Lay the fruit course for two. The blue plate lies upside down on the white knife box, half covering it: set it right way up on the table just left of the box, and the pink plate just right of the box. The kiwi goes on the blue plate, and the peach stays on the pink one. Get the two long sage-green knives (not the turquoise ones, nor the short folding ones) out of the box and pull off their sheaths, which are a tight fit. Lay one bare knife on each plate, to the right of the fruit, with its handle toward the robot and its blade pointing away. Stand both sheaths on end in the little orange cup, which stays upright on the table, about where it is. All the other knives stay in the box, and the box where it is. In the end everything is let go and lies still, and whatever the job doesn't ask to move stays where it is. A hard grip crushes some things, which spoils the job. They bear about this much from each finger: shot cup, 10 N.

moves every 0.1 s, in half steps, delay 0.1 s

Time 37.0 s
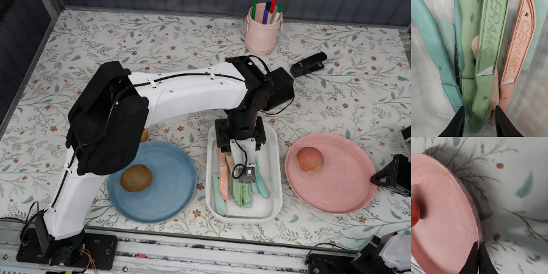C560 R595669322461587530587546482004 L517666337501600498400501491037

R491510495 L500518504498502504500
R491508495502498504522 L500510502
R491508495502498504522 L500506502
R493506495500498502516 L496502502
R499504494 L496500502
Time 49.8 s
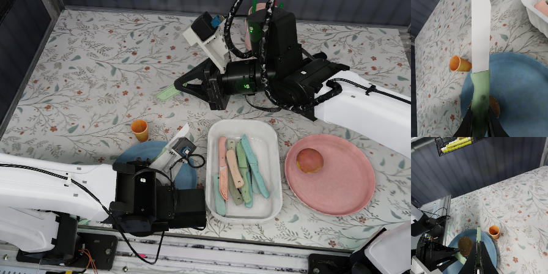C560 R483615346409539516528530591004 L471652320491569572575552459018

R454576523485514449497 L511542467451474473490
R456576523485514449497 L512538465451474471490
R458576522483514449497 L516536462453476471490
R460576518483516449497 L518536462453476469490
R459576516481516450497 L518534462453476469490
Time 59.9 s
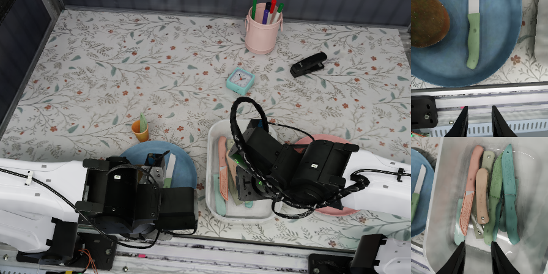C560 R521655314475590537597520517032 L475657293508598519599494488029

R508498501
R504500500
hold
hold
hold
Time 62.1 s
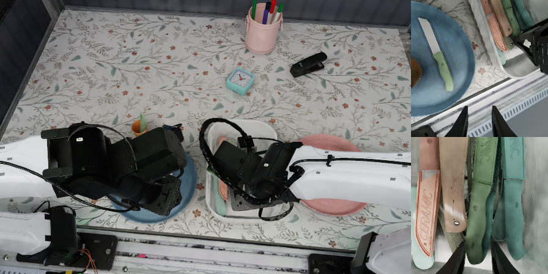C560 R523671312498597525599498516018 L484646303538592513586471457029

R492500499496498500483 L534458515507530469500
R492498499496498500483 L532460515507530469500
R492490499498498500483 L529460513509530469500
R496482496 L527462513511528469500
R499466492 L525464512513528469500
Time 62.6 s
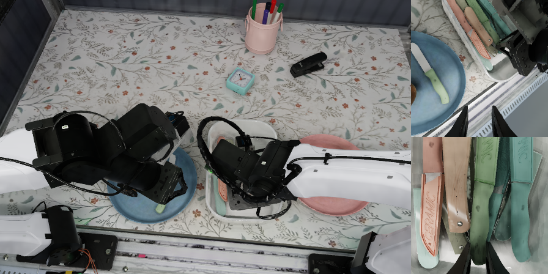C560 R522670312497597524599499516018 L487641306551585510574462445029

R503450486 L521468512513528469500
R508438483508494495490 L517474510513528471500
R515432484513492493490 L515476511513528473500
R527442489522486484490 L517474508515528470500
R536450496530484477490 L517472508515528470500
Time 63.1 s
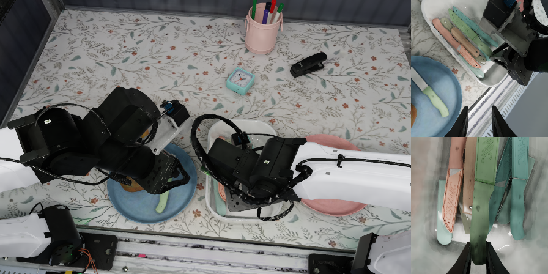C560 R521661309497596527597497522018 L489636310563577509562457434029

R542456502535480472490 L517472508517528470500
R541454508539476472490 L517470508517528468500
R541452512543474471490 L517470508517528468500
R542452514545472471490 L517468508517530468500
R544454514547472469490 L519466508517530468500
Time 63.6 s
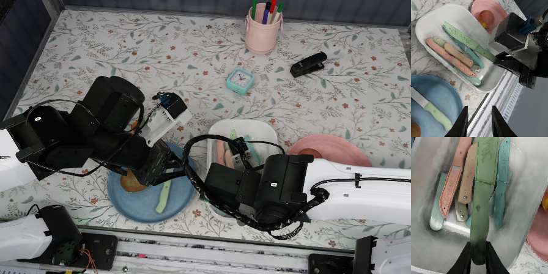C560 R524654307503589545591479535018 L490633313573568506548454425029

R548458515547472467490 L517468506517530468500
R548458517547474465490 L517470506517530468500
R546458519549474465490 L515472507517530468500
R540454522549474465490 L515470507517530468500
R538454522549472467490 L515468505519530468500
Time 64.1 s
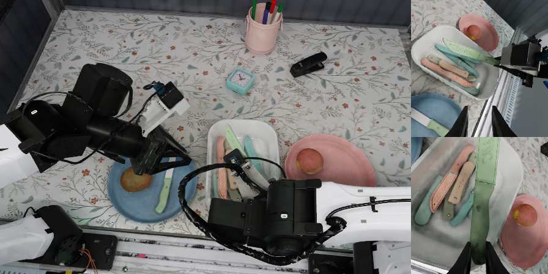C560 R528649307506576565579456543018 L491628316582557501533455417029

R535450525549472467490 L515468505519532468500
R533450527551472467490 L515468505519530468500
R527448527551472467490 L513468505519530468500
R525448528551472467490 L510464503521530466500
R521446528551472467490 L509464505521530466500
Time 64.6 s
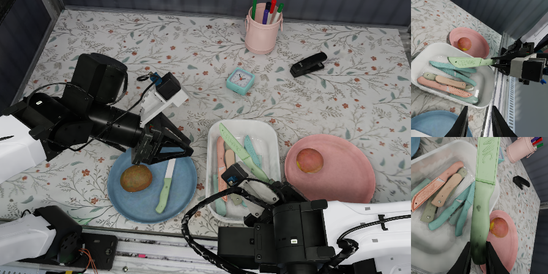C560 R531642309503557582562434543018 L492625319589546494516458411029

R519446528553472466490 L509462505521530466500
R515446527553472468490 L509462505521530466500
R510444523553472470490 L508456503521530466500
R508444521552472473490 L507452505523528466500
R506444519550474473490 L507448505523528466500
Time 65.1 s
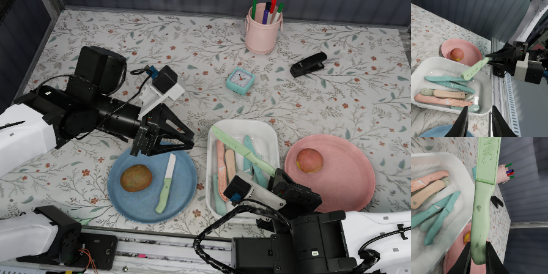C560 R534636312495536593541416535018 L493623322593535485500462408029

R504452516542480478490 L504452504521524468500
R499456512534488482490 L502458502519520472500
R495466511527494487490 L500464498516516476500
R499476508519500492490 L500468496512512481500
R505484506514504497490 L500472498511510485500
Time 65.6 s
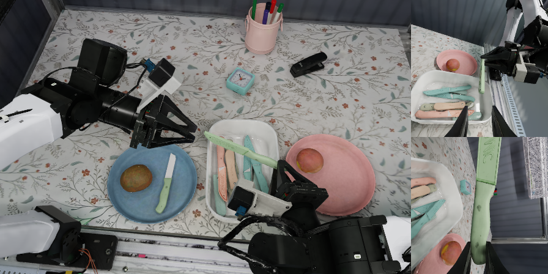C560 R533632314486522596528407526018 L494620323594527480489467406029

R507486505512504499490 L500474498509508487500
R509488505510506501490 L498476498509506487500
R511488505508506501490 L498480498507506489500
R511492505506506503490 L498488498503504494500
R508494503504504502490 L500492496
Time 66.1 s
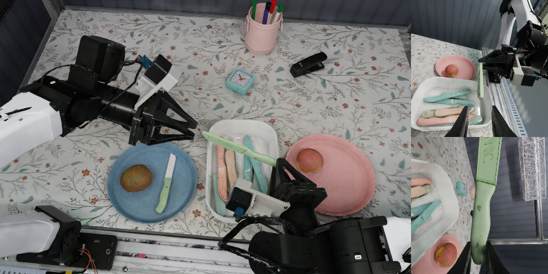C560 R533630314487519597527406522018 L494617323595523478485471405029

R506498501 L500496498
hold
hold
hold
hold
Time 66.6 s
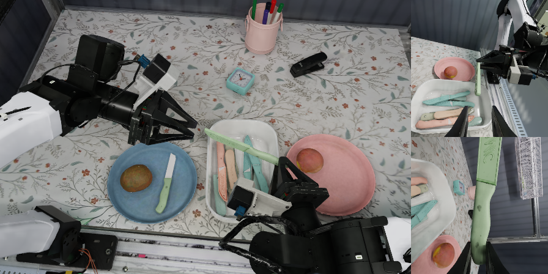C560 R534629314488517598528406520018 L494616322595522477484472405029

hold
hold
L517500506502494498500
L534498515505490493500
L551504511507490491500
L562512502505492493500
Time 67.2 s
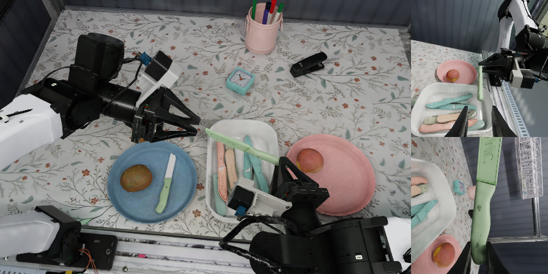C560 R534630314488517598528406520018 L497616323596520479484475404029

L558518494504494496500
L552524493500496500500
L530528495496496502500
L516528496494498505500
L504526502494498505500
